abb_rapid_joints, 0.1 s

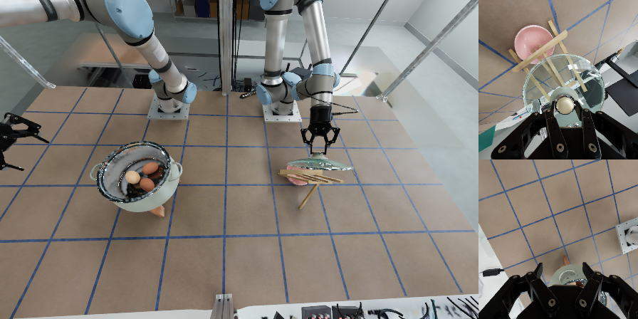R joints 61 -69 59 -75 -91 -279, 602 -550 362, -10 3 -99, -94 33 10, 88. L joints -64 -76 -143 2 68 -134, 519 367 268, 82 0 -58, 30 86 42, 47. Camera 870 11 807, -50 6 -86, 3 100 6
T_ROB_R: MoveAbsJ [61.3,-69.3,58.9,-74.7,-90.9,-278.7], vmax, fine, tool0;
T_ROB_R: g_MoveTo 88.2;
T_ROB_L: MoveAbsJ [-63.8,-76.2,-143.0,2.3,68.3,-133.9], vmax, fine, tool0;
T_ROB_L: g_MoveTo 47.5;

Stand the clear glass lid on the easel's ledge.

T_ROB_L: MoveAbsJ [-63.4,-80.9,-144.4,10.0,67.9,-135.8], vmax, fine, tool0;
T_ROB_L: g_MoveTo 7.1;
